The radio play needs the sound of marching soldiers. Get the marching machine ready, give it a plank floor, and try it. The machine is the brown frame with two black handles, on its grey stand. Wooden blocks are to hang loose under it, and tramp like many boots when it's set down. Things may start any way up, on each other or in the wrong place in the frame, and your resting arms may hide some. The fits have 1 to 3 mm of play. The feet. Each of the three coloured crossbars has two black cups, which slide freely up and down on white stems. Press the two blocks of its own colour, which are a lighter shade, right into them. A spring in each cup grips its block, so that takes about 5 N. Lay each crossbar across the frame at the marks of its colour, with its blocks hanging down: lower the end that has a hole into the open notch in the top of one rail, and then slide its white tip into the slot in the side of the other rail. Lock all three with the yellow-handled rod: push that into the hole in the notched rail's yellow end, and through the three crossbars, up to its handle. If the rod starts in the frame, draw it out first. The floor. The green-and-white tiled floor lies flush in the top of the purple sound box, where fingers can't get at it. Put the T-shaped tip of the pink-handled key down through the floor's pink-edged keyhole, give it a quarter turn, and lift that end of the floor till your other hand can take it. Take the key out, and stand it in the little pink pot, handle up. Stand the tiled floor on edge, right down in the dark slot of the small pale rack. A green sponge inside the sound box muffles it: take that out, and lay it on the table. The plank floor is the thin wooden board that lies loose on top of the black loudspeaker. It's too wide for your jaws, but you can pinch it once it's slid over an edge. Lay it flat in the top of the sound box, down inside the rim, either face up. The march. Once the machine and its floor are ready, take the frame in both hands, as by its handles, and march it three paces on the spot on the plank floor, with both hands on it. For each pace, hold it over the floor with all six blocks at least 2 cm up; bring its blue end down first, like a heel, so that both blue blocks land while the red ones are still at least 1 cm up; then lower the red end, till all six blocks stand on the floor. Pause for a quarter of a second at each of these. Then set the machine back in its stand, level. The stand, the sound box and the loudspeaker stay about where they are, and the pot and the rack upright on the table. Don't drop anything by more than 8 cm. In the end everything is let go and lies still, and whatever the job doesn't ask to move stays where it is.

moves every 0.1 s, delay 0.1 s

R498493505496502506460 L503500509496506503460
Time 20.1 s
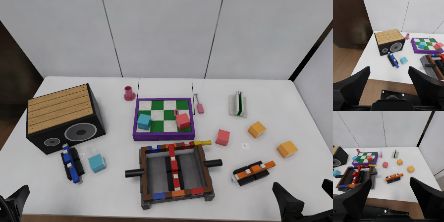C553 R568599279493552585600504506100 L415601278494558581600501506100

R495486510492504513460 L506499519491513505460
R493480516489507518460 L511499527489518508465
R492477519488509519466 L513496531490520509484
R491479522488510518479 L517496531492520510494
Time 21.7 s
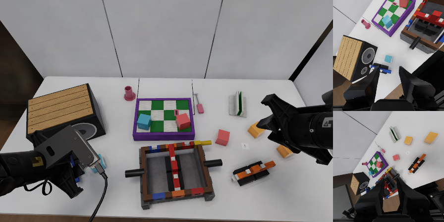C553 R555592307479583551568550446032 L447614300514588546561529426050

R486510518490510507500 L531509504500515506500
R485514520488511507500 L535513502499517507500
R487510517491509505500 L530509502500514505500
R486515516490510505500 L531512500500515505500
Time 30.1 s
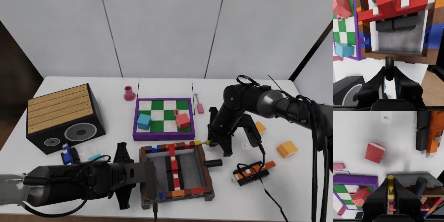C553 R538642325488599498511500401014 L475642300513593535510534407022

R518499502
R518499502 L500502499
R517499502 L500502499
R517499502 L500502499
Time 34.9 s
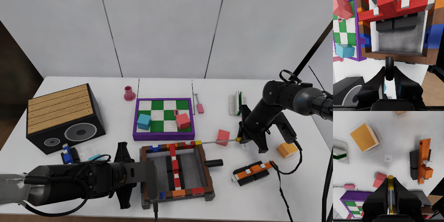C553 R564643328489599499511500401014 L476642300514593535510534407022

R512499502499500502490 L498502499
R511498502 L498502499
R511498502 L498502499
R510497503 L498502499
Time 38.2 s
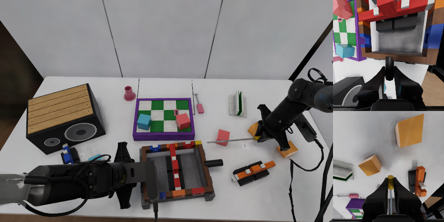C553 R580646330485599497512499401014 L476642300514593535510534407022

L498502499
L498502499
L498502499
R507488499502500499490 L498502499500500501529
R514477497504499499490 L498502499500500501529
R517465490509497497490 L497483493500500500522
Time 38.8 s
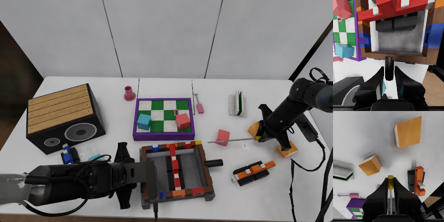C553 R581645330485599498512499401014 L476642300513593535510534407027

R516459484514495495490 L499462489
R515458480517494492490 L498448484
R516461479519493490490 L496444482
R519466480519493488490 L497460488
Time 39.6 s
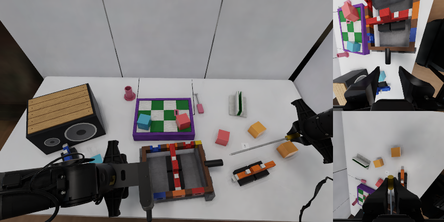C553 R591620318499596529526529408014 L473628294511593534509533406049

R510521485497495496490 L503489501502500497500
R505531482493496499490 L502492501
R502536480490497501490 L501495500
R501537481490498501490 L500498500
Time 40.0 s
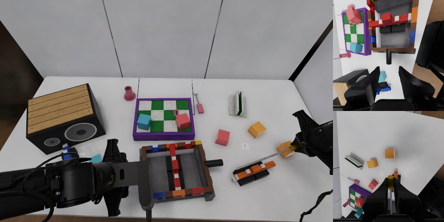C553 R593626311500597526532525409014 L473626294513593535509534406049

R500539482488498503490
R500541482487498504490
R500539484487498504490
R499538485488498504490
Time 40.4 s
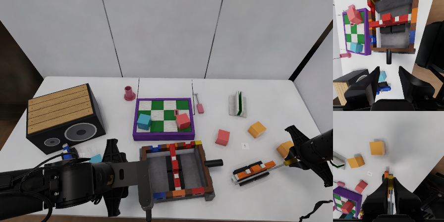C553 R592638305494599512533513406014 L473626294513593535509534407049

R499535487489499504490
R499532489491499503490
R500524492493499502490
R500521494496499501490
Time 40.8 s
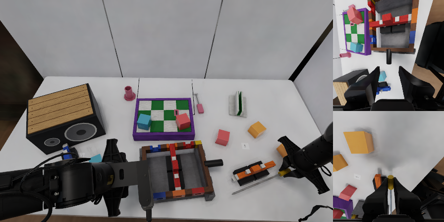C553 R592648301489599500534503406014 L473626294513593535510534407049

R501519495
R501518496498500500490
R500516497
R500515497498500500490
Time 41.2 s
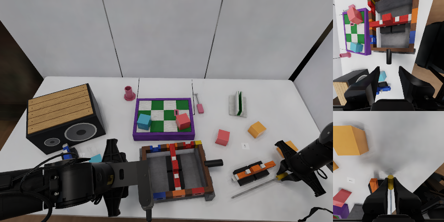C553 R592652299488599496534501406014 L473626294513593535510534407049

R500512497
R499512497
R499512497
R499513497
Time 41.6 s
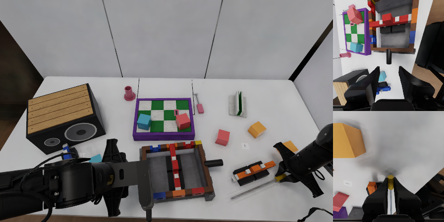C553 R592655299488599495534500406014 L473626294513593535510534407049

R499510498
R499507498
R499506498
R499505498
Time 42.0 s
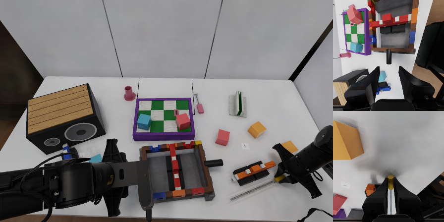C553 R592657299488599495534500406014 L473626294513593535510534407049

R499505498
R499505498
R499504498
R499502499
hold
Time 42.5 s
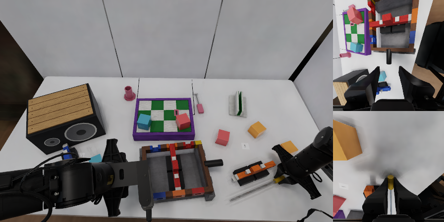C553 R592658299488599495534499406014 L473626294513593535510534407049

hold
hold
R499500499500500500519 L492499507499493498500
R500500499500500500519 L484498515497485496500
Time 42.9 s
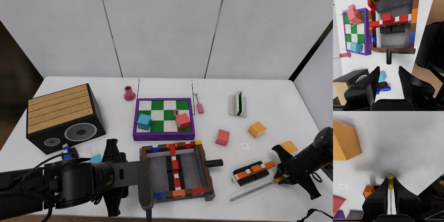C553 R592658299488599495534499406016 L473626294514593535510534407049

R501490500500500500514 L478497519496480494500
R503479502 L477497519496478492500
R503467504 L477496518496478492500
R503459505500499500500 L477496518497478491500
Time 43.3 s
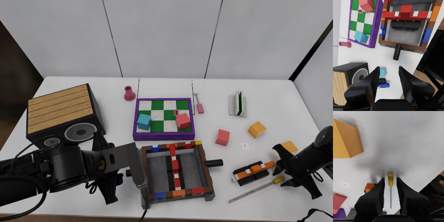C553 R592655299488599496535500406031 L467624300511593535531531410049

R497464511501494497500 L477497517497478491500
R491471516502489495500 L478496517498478491500
R482477521503485493500 L479496515498479491500
R477479525504483493500 L479496514499480491500
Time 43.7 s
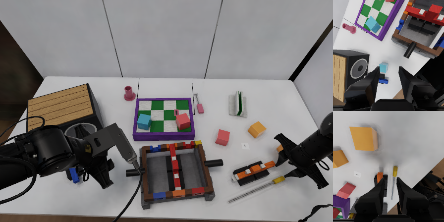C553 R590646302489599497540501408031 L460623305510593535552525418049

R480482521504486494500 L485497511499485493500
R478482519504486494500 L485497510500486493500
R474482519505485494500 L484497510500485493500
R475483517504486494500 L485496510500485493500
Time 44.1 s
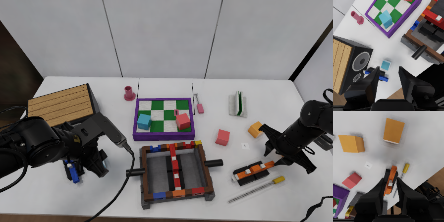C553 R581641311496600500558502419031 L453622309510593536570519431049

R472482516505486494500 L484496509500485493500
R469482515505486495500 L483496509501485493500
R469482514505486495500 L484495509501486493500
R467482511506486495500 L484496509501485493500
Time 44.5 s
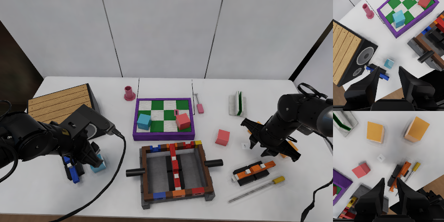C553 R570637316501600505572503430031 L447620312509592537581515444049

R465482509506486495500 L483496508501485493500
R465483507506486495500 L483495509502485493500
R464483505506486496500 L482494508502485493500
R463483502506486496500 L482494508503485493500
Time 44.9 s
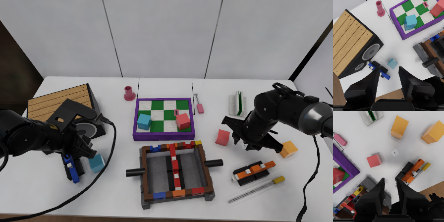C553 R559634319503599510582503443031 L442619314508592539589510456049

R462483500506486496500 L482494508503485493500
R476487501504491497500 L488496506502490495500
R476488498504491497500 L488497505502490495500
R472488495504490497500 L486496505502489495500
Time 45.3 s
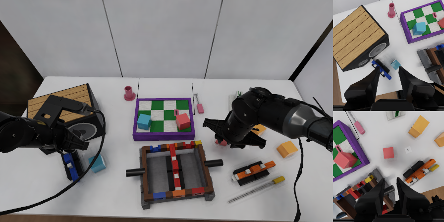C553 R545630319504599516591503459031 L435618316507591542596505471049

R465487493505487497500 L482495506503487494500
R475489496504491498500 L487496505503490495500
R475490493504491498500 L494497504502494497500
R472490489505490497500 L498499503501497498500
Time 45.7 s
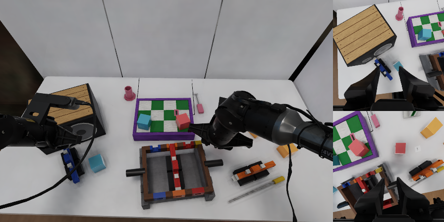C553 R535628316502598520596504471031 L431616317506590544599501483049

R466489486506487497500 L500500502
R475491490505491497500 L500500502
R476491488505491498500 L500500502
R474491484505490498500 L500500502
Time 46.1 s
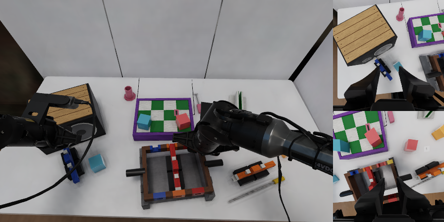C553 R525626312501597524599503484031 L430616318506590544599501484049

R471490481505488498500
R476491486505491498500
R481492487504492498500
R485493488504493498500
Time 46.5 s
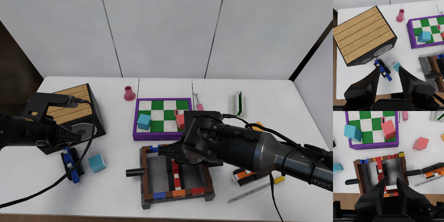C553 R515625305498596528600502497031 L431616318507589545599500485049

R487493488504494498500
R489493491504495499500
R491494494504497499500
R493494496503497499500
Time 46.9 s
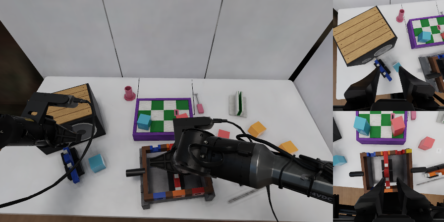C553 R510624300497595530600501507031 L430616318507589545599500485049

R494494497503498499500
R495494498503498499500
R495494498503498499500
R495494498503498499500
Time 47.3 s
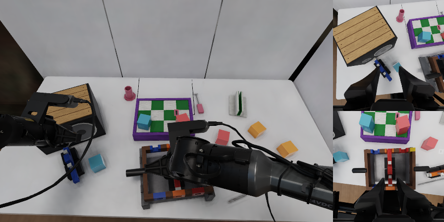C553 R508624297496595531599501510031 L430616318507589545599500485049

R496494499
R499495502
R500495503
R501495504
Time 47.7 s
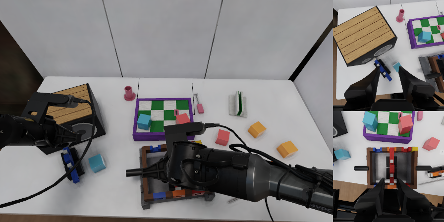C553 R506624296495595532599501513031 L430616318507589545599500485049

R501495504
R501495504
R501496503
R500497502
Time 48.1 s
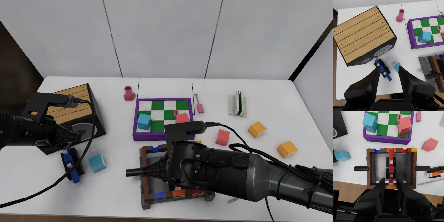C553 R506623296496594533599500512031 L430616318507589545599500485049

hold
hold
hold
hold
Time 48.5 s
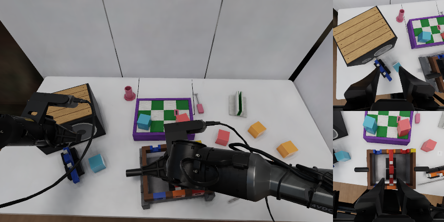C553 R506622297496594534599500512031 L430616318507589545599500485049

R500513505
R501524510
R501522509
R500523509500501501500
R500522509
